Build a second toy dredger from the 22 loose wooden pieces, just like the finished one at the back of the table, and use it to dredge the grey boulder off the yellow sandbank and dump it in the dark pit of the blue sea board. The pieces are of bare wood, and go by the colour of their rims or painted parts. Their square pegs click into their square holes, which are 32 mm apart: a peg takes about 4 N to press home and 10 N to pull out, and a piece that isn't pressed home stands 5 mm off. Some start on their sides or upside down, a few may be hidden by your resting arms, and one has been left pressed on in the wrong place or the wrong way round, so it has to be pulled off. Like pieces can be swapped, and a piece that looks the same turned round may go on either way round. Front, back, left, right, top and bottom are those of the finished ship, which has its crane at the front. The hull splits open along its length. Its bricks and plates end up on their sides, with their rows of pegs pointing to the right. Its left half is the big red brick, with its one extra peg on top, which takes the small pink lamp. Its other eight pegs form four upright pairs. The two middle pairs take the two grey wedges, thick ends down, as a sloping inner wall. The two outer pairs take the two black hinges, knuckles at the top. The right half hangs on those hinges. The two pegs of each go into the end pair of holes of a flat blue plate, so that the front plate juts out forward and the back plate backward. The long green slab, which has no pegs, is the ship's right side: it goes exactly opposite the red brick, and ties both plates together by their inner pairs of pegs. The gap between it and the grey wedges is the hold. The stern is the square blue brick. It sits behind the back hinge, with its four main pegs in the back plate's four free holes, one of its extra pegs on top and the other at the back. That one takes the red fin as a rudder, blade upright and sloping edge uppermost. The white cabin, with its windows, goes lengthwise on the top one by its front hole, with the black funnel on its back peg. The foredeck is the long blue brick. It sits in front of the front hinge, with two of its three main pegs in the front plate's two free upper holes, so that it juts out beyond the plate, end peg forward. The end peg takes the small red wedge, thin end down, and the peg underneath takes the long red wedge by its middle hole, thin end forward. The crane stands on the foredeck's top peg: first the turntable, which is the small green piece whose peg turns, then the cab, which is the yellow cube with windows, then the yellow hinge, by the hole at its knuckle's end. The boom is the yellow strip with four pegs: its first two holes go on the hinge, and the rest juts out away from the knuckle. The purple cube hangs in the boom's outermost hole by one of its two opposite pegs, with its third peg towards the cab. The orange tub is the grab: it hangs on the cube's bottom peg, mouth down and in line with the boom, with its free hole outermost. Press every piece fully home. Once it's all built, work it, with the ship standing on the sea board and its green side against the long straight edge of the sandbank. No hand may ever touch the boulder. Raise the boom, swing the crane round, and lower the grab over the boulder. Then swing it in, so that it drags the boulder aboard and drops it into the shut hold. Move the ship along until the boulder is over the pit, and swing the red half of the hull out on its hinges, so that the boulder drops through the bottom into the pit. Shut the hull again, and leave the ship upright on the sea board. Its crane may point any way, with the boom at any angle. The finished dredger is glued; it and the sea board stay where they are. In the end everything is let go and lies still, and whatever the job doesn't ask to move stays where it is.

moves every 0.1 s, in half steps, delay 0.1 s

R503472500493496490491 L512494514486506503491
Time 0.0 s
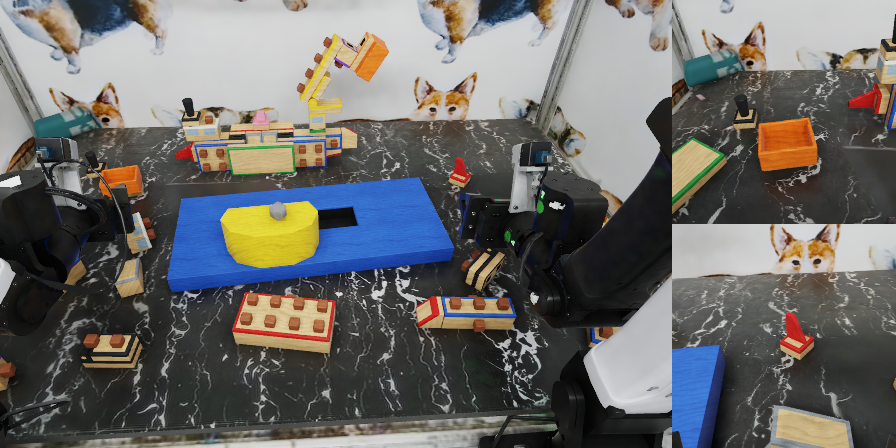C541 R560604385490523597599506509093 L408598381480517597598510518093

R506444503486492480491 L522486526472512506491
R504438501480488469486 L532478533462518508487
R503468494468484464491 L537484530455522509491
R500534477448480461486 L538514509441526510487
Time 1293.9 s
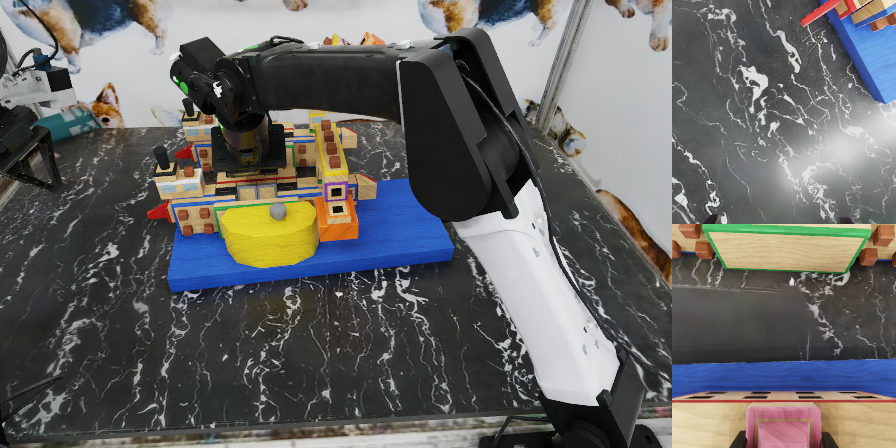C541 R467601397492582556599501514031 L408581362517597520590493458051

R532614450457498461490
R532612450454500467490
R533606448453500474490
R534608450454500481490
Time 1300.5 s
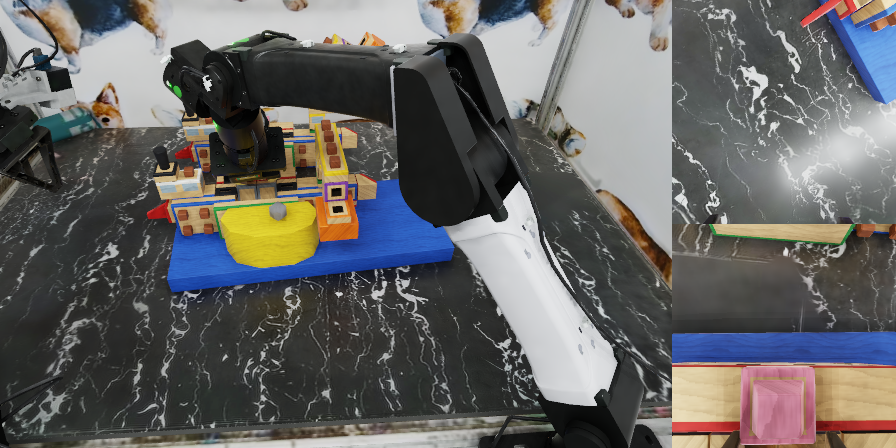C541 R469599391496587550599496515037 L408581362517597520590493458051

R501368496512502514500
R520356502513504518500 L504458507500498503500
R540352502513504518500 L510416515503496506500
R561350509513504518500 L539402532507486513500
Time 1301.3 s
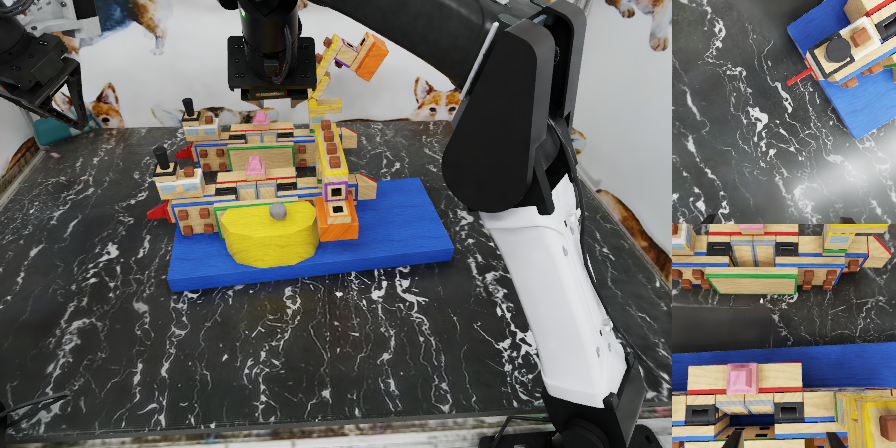C541 R483563393489580559599506510037 L425563370508595531592505462055

R557424510510496513500 L557500530506460511500
R561432509509496511500 L561498529511462508500
R562434510510496510500 L567496529514464508500
R568436507510496510500 L570496528517464505500
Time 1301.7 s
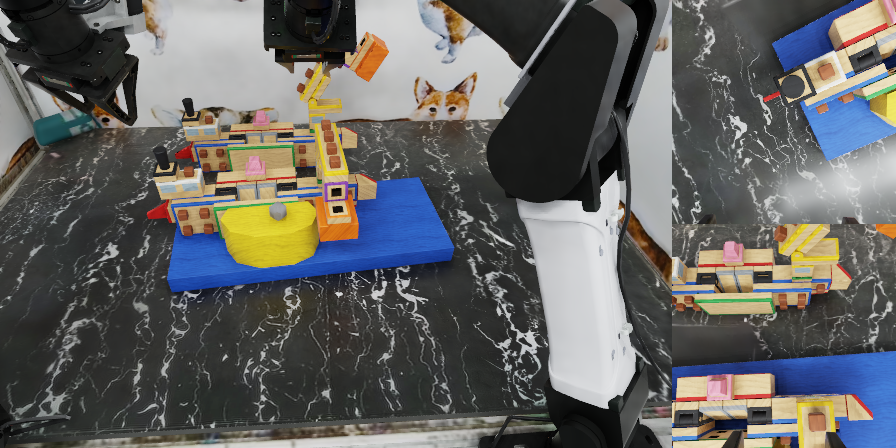C541 R494555394489578562599507509037 L438562372500594535596510474055

R571438504509494508500 L573496528518466504500
R572442503510494507500 L571498524518466504500
R574450502509494506500 L572498520520468502500
R576460499506494503500 L574498516521468501500
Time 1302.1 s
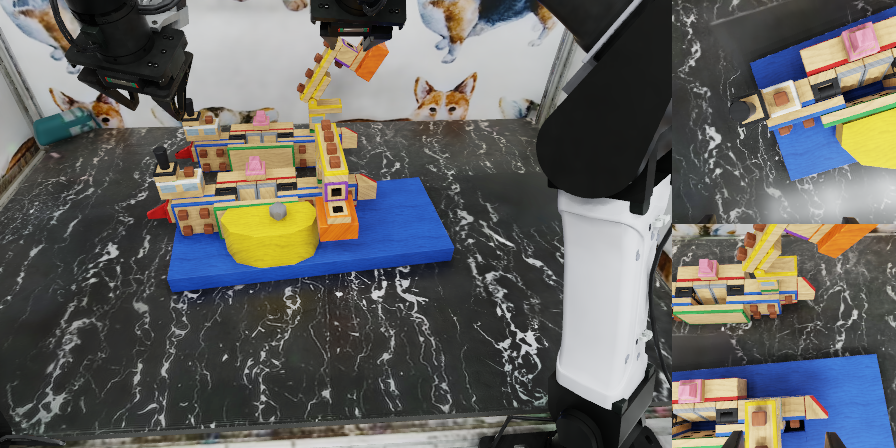C541 R507549394489577563599507508037 L450561373497591541598511483055

R575466500504494501500 L574500513521470501500
R576480496501494499500 L574500510521472501500
R575492492497494497500 L575502506521472501500
R575498489496494496500 L574502502521472501500
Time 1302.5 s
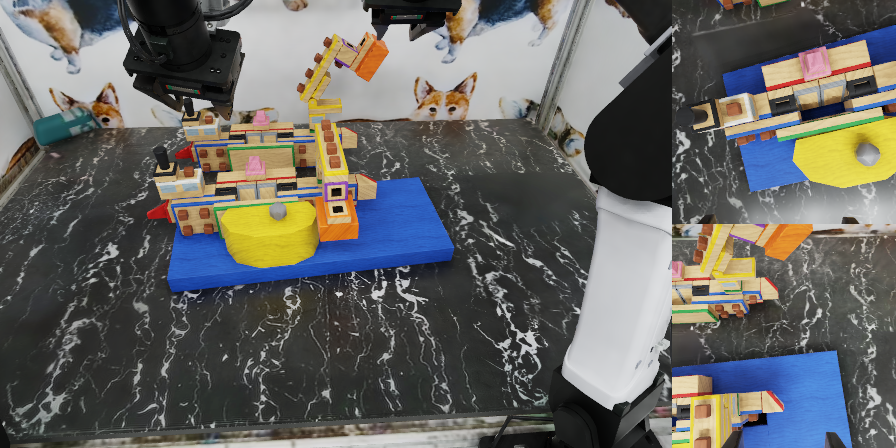C541 R523548393494579560600503506037 L467561371494587549599511492055

R572508489491494494500 L572504494521474498500
R569518486489492495500 L568508490520476500500
R565526485486492495500 L565512488520476500500
R558538483482492496500 L568514485521478501500
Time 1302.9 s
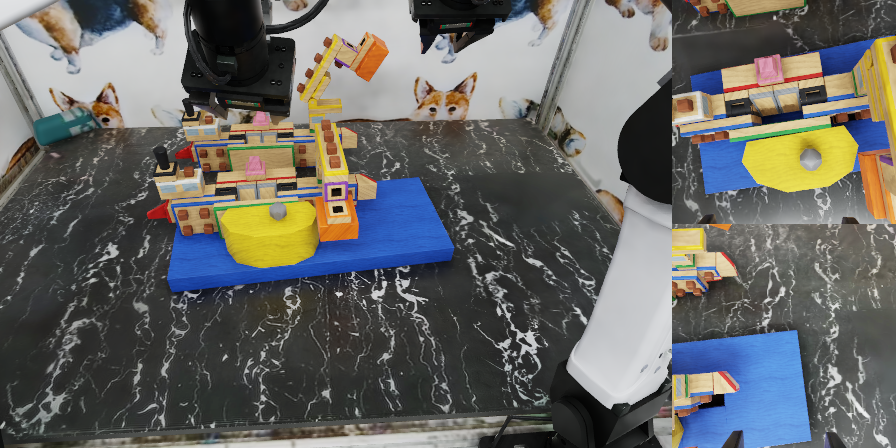C541 R536553391500585552600498504037 L480562367494583555600507499055

R551544482480492498500 L566520480521478501500
R546550484480492498500 L565522479521480501500
R539556482482492499500 L560528481523480500500
R532558484483494500500 L558536483523482500500
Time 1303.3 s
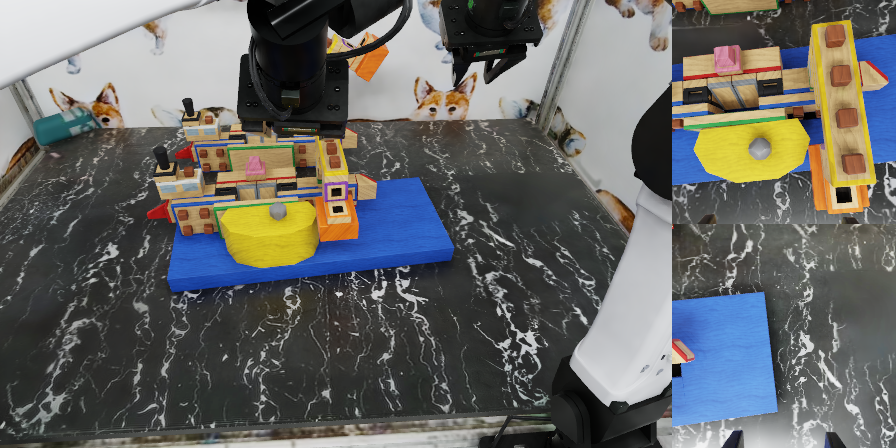C541 R545562388504592540600493505037 L491565362494580560600505504055

R524556487487494502500 L553538485523482500500
R511534497496494504500 L537536494518486501500
R504526504503494508500 L520544505516488504500
R499518507509494508500 L506546511514490505500
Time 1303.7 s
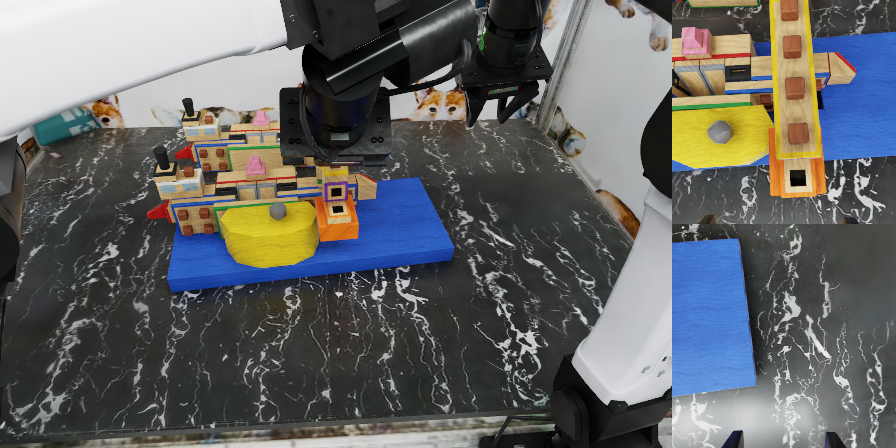C541 R550573383507596528599491506037 L499571357493577564600503507055

R497520509510496510500 L502544516513490504500
R496516513511496508500 L500530514514492503500
R495510517513496510500 L500516514514494500500
R495506517513498510500 L497510511514494500500
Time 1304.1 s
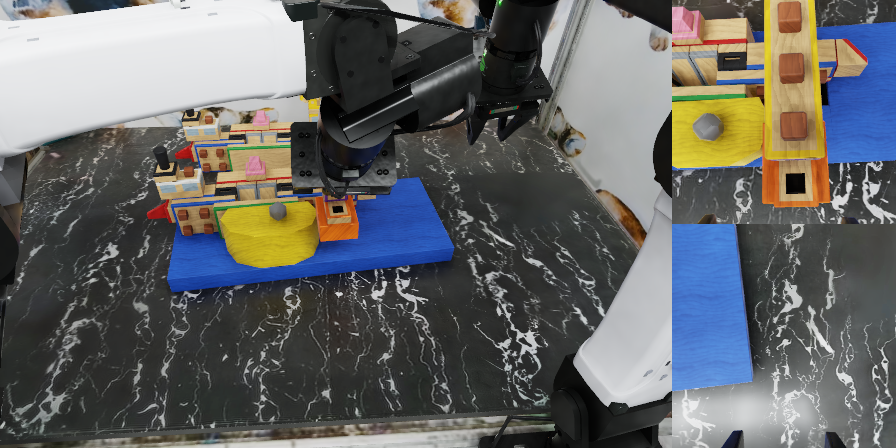C541 R550578382507596526599491507037 L500578359491576565599504510055

R495502517513498510500 L496504510514494500500
R496502516511498508500 L496498507514496500500
R495504514511498508500 L494496506513496498500
R496504513511498508500 L494496506513496498500
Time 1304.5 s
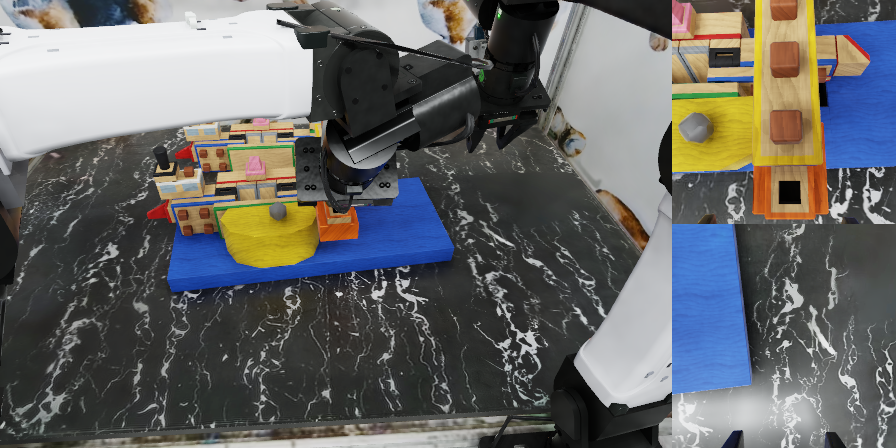C541 R551581381507596526599491507037 L500581359491575565599503510055

R495498514511498508500 L494492506511496500500
R495490517511498508500 L493488504513496501500
R493486519513498510500 L493486504511496503500
R495486517511498508500 L492488503511496503500
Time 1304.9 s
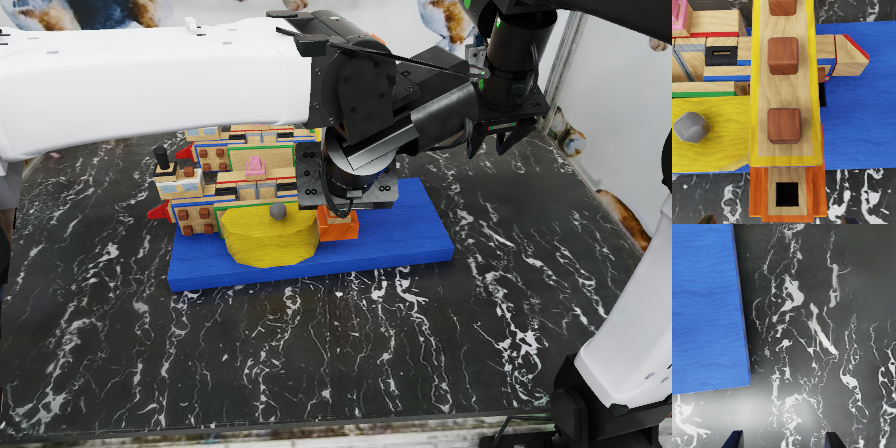C541 R551582381507596525599491507037 L501582359491575566599502511055

R493486516511498508500 L489488503510496504500
R493486516511496508500 L489488503510496504500
R493486516511496508500 L489488503510498504500
R493488516511498508500 L489488503510498504500
R493486516511498508500 L489488503510498504500
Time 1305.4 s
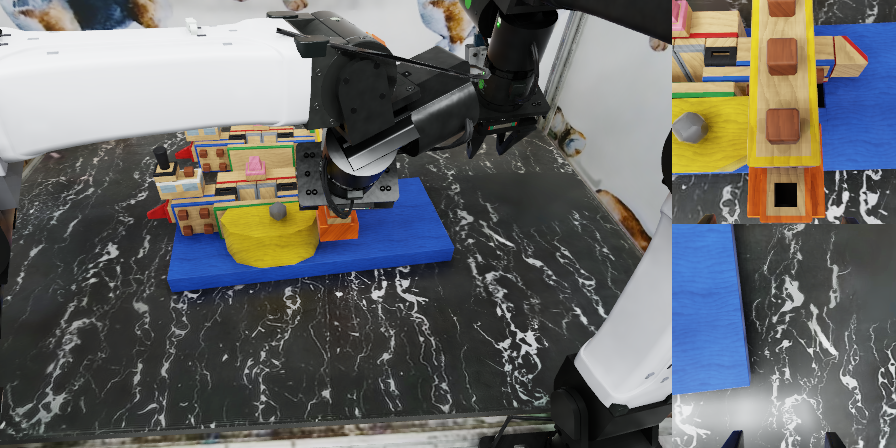C541 R551582381506596526599492507037 L501582359491575566599502511055

R493486516511498508500 L489486503510498504500
R493488516511498508500 L489486503510498504500
R493486516511498508500 L489486503510498504500
R493486516511498508500 L489486503509498506500
R493488516511498508500 L489486503509498506500
R493488516511498508500 L489486503509498506500
R493486516511498508500 L492486503510498504500
R493488516511498508500 L492486503510498504500
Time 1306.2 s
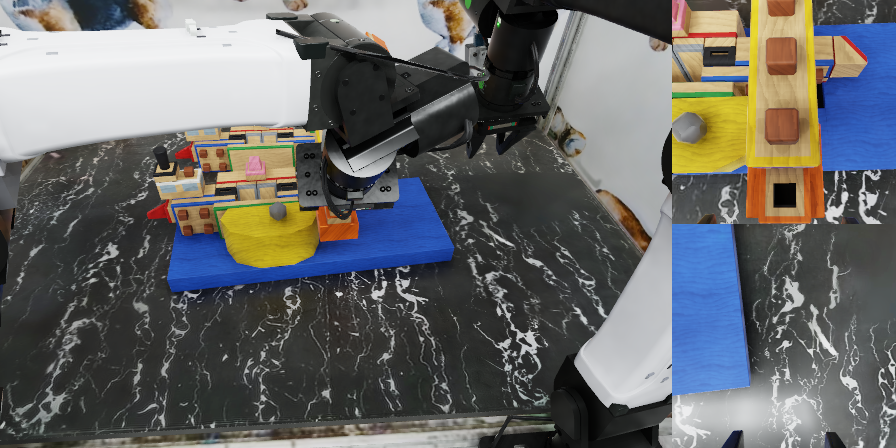C541 R551582382506596526599492507037 L501582359491574566599502511055

R493488516511498508500 L492488503509498503500
R493488516511498508500 L492488503509498503500
R493488516511498508500 L490490502506498503500
R495488514511498508500 L492490500506498503500
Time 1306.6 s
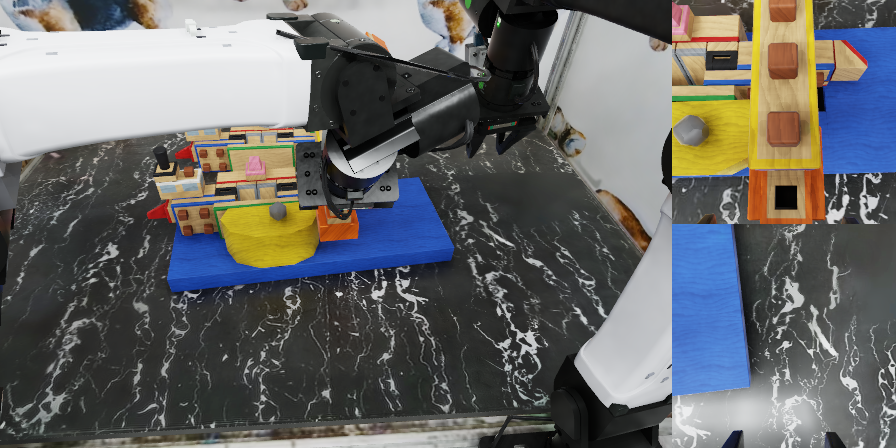C541 R551582382505596527599492507037 L501581360491574567599502511055

R495488511510498507500 L492490500506498503500
R496492507507498504500 L493490502506498503500
R494496506 L493490502506498503500
R496498504 L493490502506498503500
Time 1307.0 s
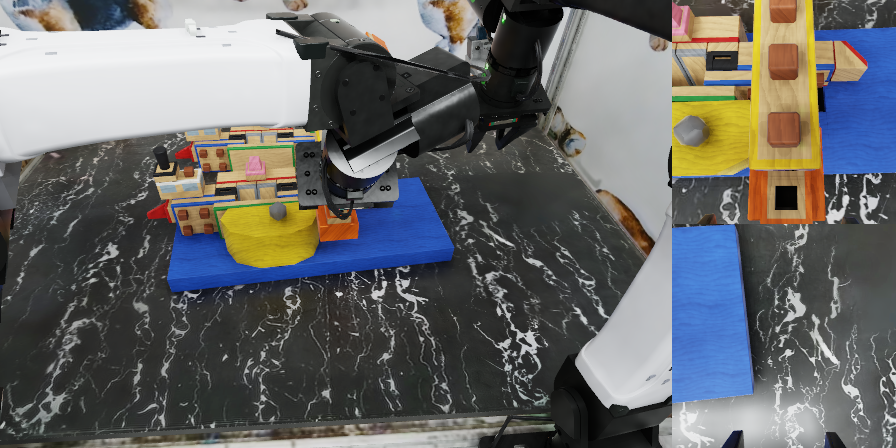C541 R551581383504595530600493507037 L501581360491574567599502511055

R496498504 L493490502506498503500
R496498504 L493490502506498503500
R496498504 L493492502506498503500
R497498503 L494494500
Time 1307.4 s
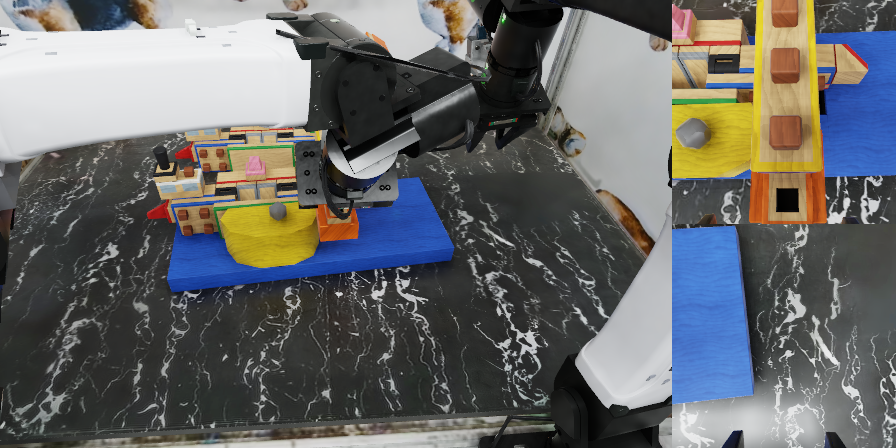C541 R551581383504595530600493507037 L500581360490572568599502511055

R496498504 L496494499
L496496499
L496498499
L496498499
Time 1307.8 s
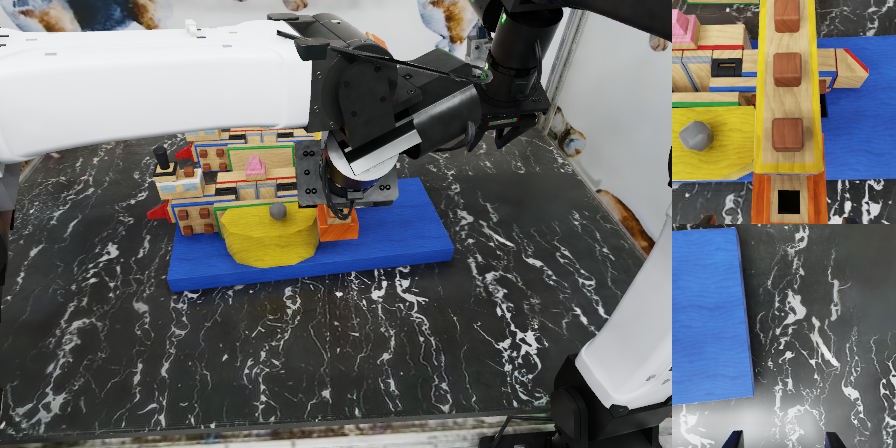C541 R550580383504595530600494507037 L500581360490572569599503512055

L497512517500498497500
L501522531
L504532540499498496500
L503530537
L503536531
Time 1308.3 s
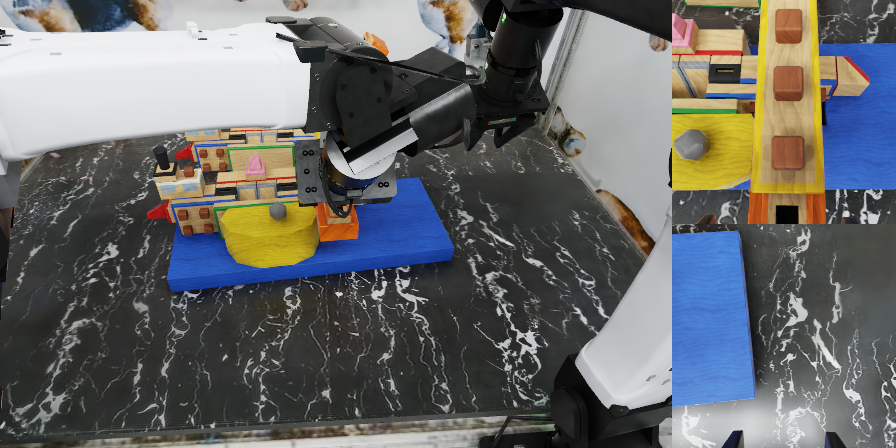C541 R550580384503595531600494508037 L500581364490571570599500514055

L505542524496504501500
L505546521494504503500
L505544521494504503500
L506538520493504502500
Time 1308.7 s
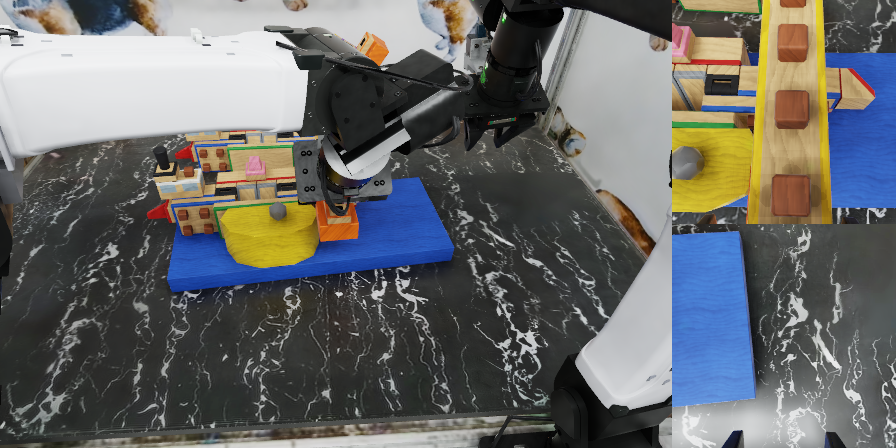C541 R550580384503595531600494508037 L499584367490570571599500514055

L507542518493504502500
L506544517492504503500
L506546514492504503500
L506544511492504503500
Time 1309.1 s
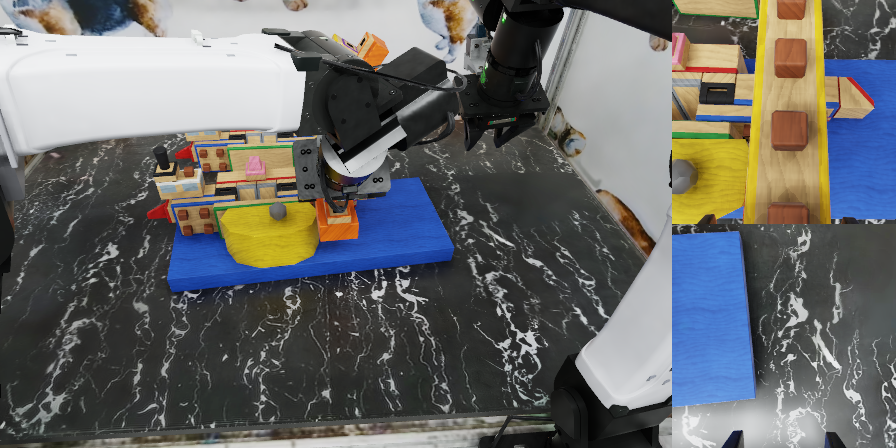C541 R550580384503595531600494508037 L499584369491570571599498514055

L506544508490504504500
L506542508490504504500
L506540506492504506500
L506540506493504504500
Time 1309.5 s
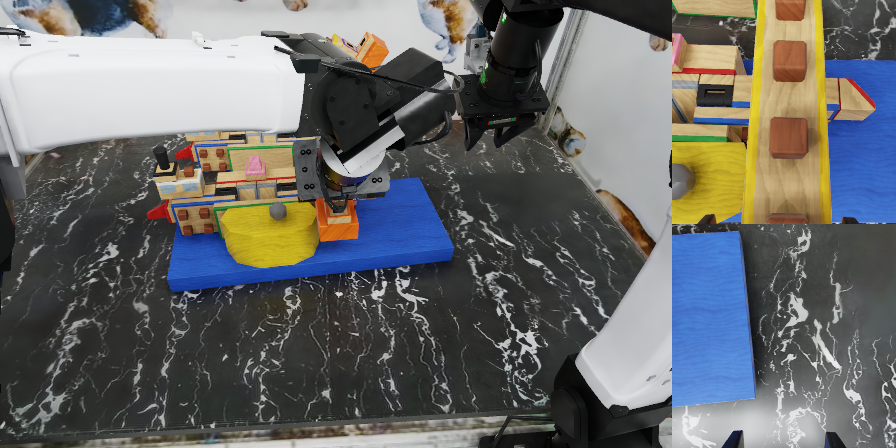C541 R550580384503595531600494508037 L499585369491570571599498514055

L506540506493504504500
L506540506492504506500
L506536506492502503500
L504534504492502503500
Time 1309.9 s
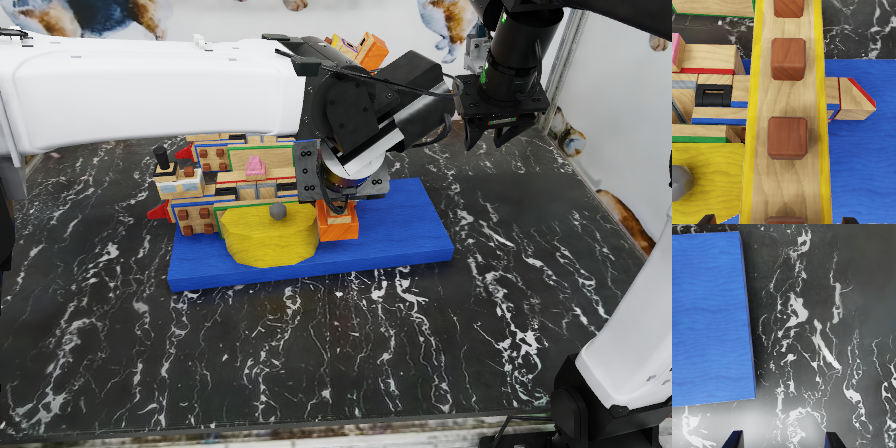C541 R550580384503595531600494508037 L499585369491570571599499513055

L504534504492502503500
L506536506492502503500
L504534504492502503500
L504534504492502503500
L506534506492502503500
L504534504492502503500
L504536504492502503500
L504536504492502503500
L504536504492502503500
L506534506492502503500
L504534504492502503500
L504532504493502504500
L506528503493502504500
L506528503494502503500
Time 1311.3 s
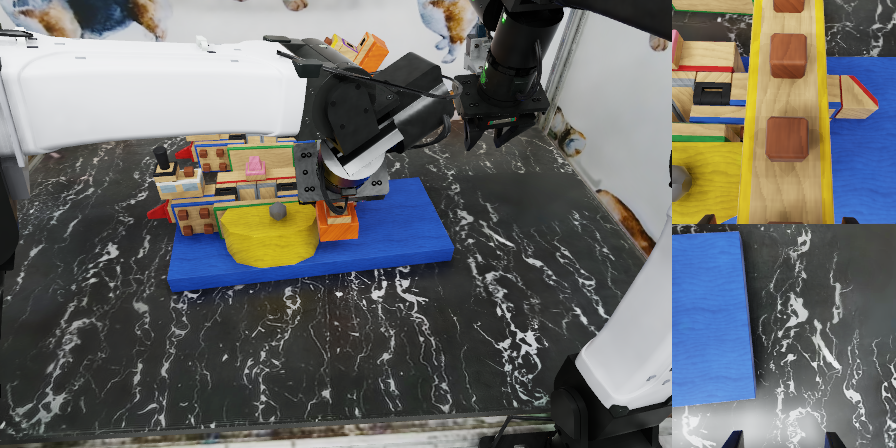C541 R550580384503595531600494508037 L499586369491571570599499514055

L506528503494502503500
L506524503494502503500
L504524501494502503500
L504524501494502503500
L504524501494502503500
L504524501494502503500
L504524501494502503500
L503522503494502503500
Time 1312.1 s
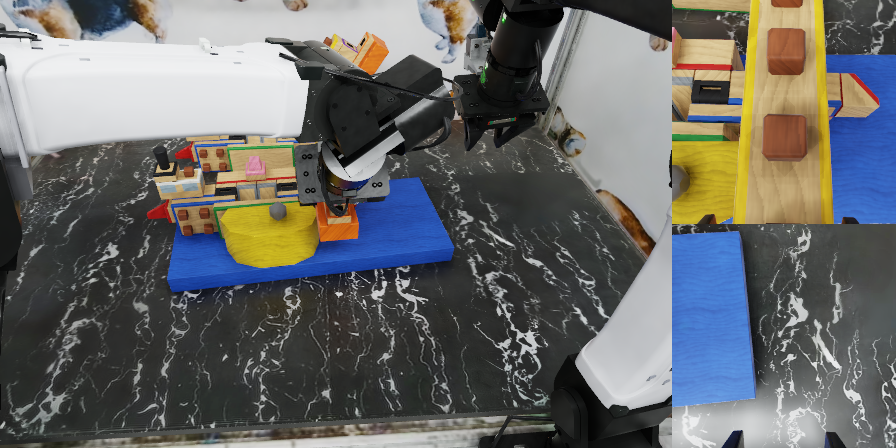C541 R550580384503595531600494508037 L500588369491571570599500513055

L503516503
L501508501
hold
hold
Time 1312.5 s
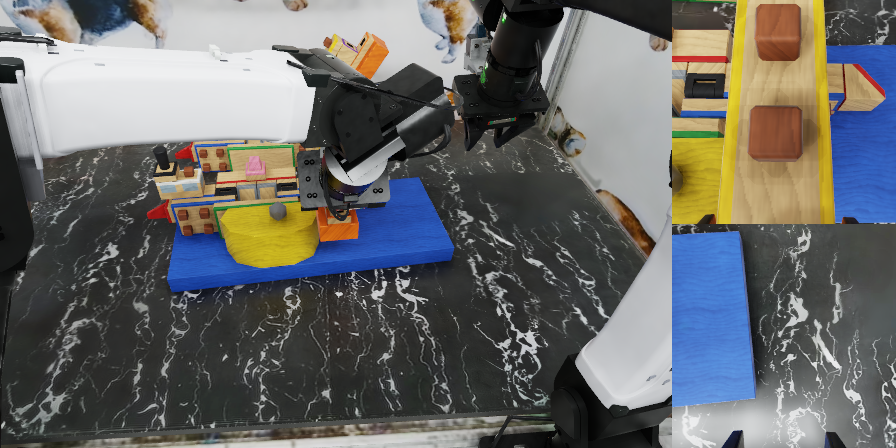C541 R550580384503595531600494508037 L500590370491572568599501513055

hold
L501500501500502500460
L501500501500500500460
L501502501500500500463
L501500501500500500469
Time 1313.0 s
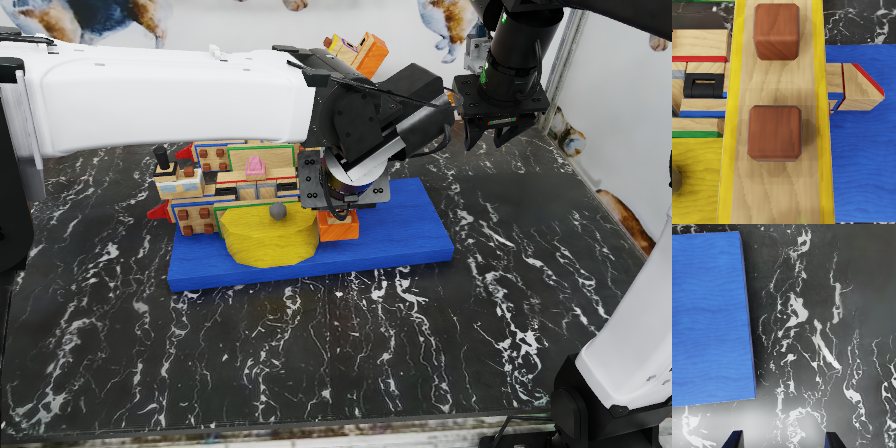C541 R550580384503595531600494508037 L500590370491572568599501513031

L500500500500500500469
L501500501500500500469
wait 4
L497492500490504499490
L493484499480508498490
L490476496472514498490
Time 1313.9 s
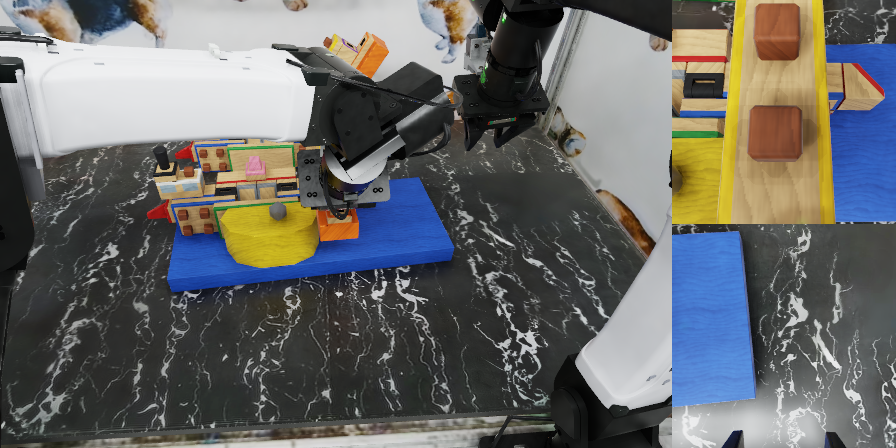C541 R550580384503595531600494508037 L500589370492574566599501512031

L489472495467516496490
L489472492466516498490
L489472492465516499490
L484476493469522501490
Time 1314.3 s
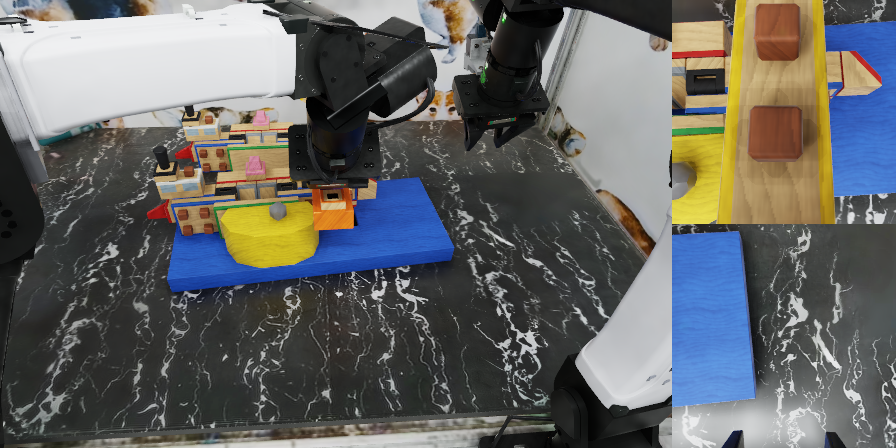C541 R550580384503595531600494508037 L498584370498585552600500505031

L480480492473526502490
L479482490476530502490
L477482492476530502490
L474484492483536500490
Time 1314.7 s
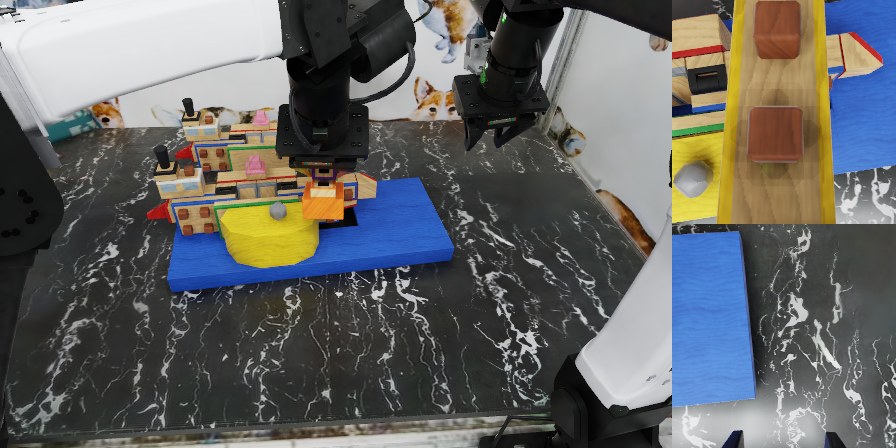C541 R550580384503595531600494508037 L496582371502590543600500494031

L470490493489542500490
L467494494494546500490
L469492495496548499490
L469494498497548500490
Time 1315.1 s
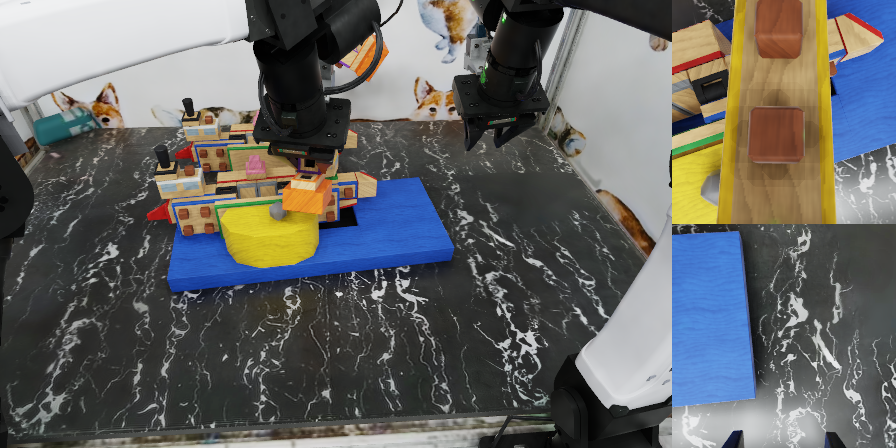C541 R550580384503595531600494508037 L491581372510592539597500476031

L470494499499550499490
L469496501499550499490
L470496502500550500490
L472504501506546497490
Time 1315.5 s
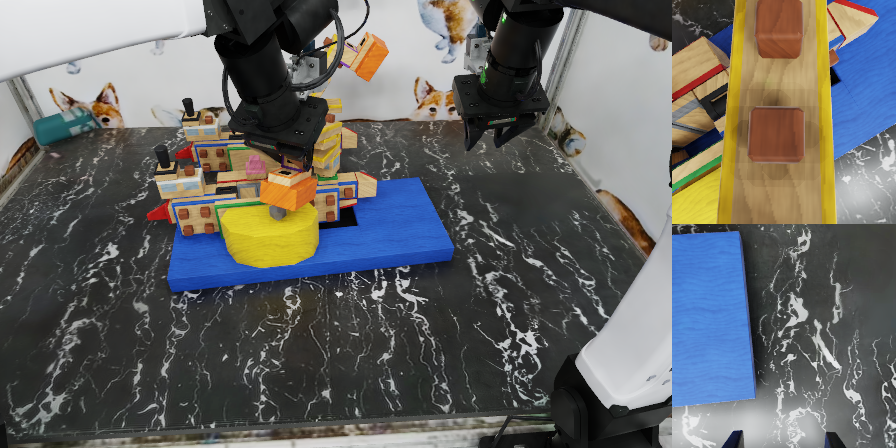C541 R550580384503595531600494508037 L485581374520592534588498453031

L476512499513544493490
L484516496517532488490
L494514494520520488490
L501514496520512488490
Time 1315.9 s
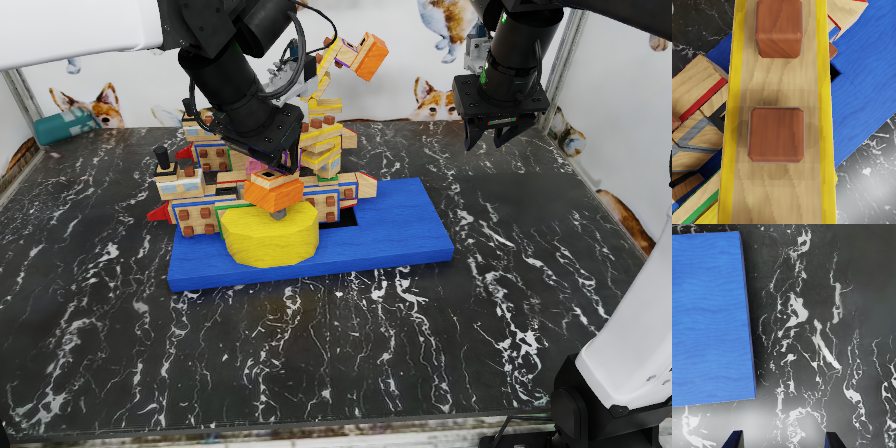C541 R550580384503595531600494508037 L482584375530588538581499441031

L504516496518506487490
L504516496518504487490
L506516497518502484490
L506516497518502484490
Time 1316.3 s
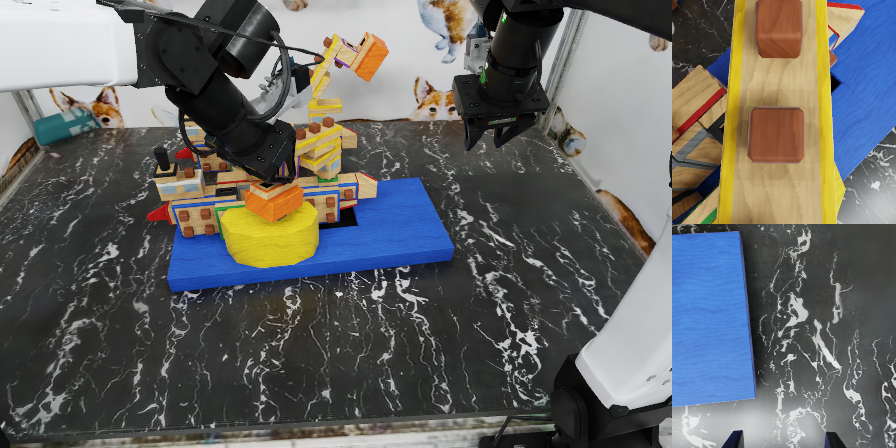C541 R550580384503595531600494508037 L482587375536581546580499440031

L506516497518502484490
L506516497518502484490
L506514497517502486490
L503508500513508490490
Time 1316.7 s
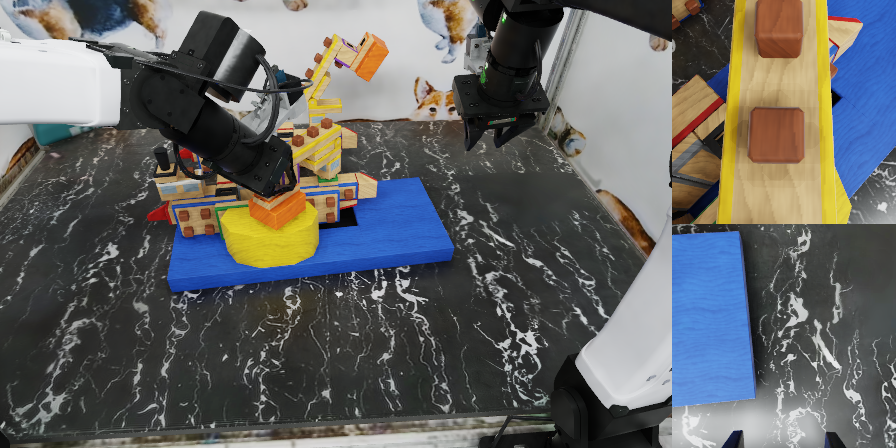C541 R550580384503595531600494508037 L482590375541575552580499439031

L497504503507516493490
L493502507504522496490
L490502510504526496490
L493502510503528497490
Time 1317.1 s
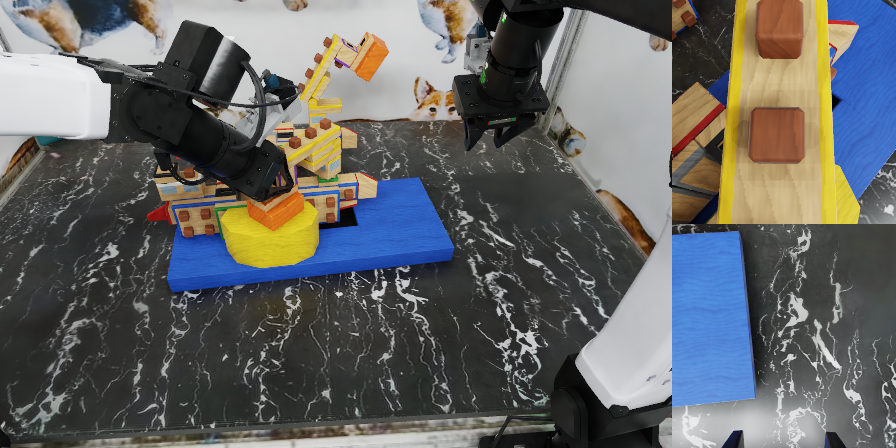C541 R550580384503595531600494508037 L480590376547573549574498432031

L494502509503530497490
L496502510503530497490
L496500510501530499490
L497500511501530499490
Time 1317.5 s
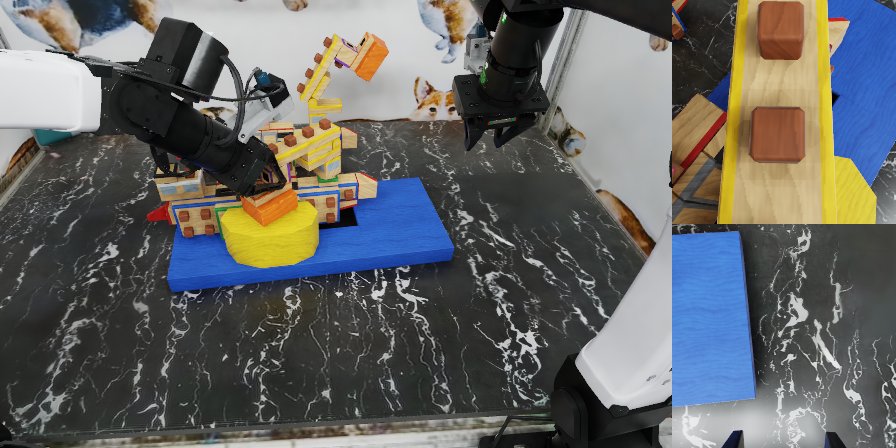C541 R550580384503595531600494508037 L478590379554572543564498423031

L497500511501530499490
L497500511501530499490
L497500511501530499490
L499500513501530499490
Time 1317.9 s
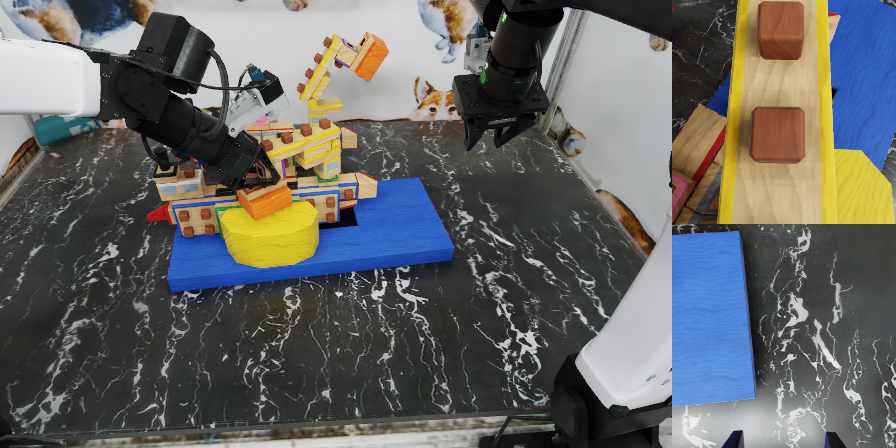C541 R550580384503595531600494508037 L476590381560572535554497416031

L500500511503530500490
L500500511503530500490
L500502511503530500490
L502502513501530499490
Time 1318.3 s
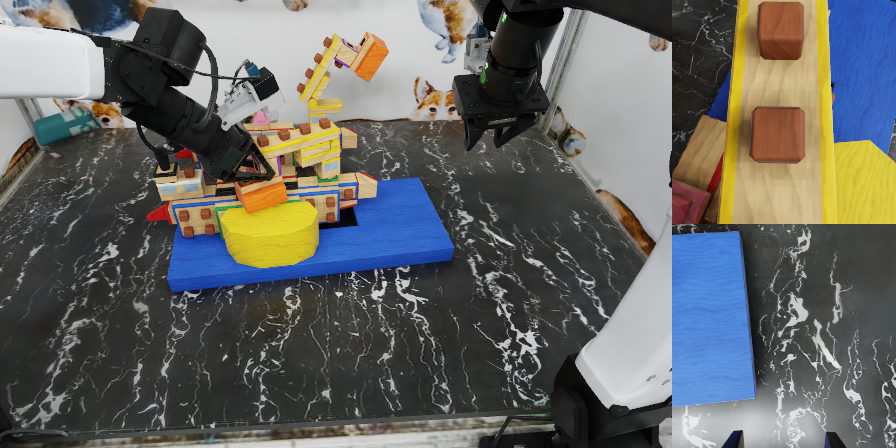C541 R550580384503595531600494508037 L475590384564572527542497409031

L503502511501530499490
L503502511501530499490
L504502510503530497490
L507502504503524497490
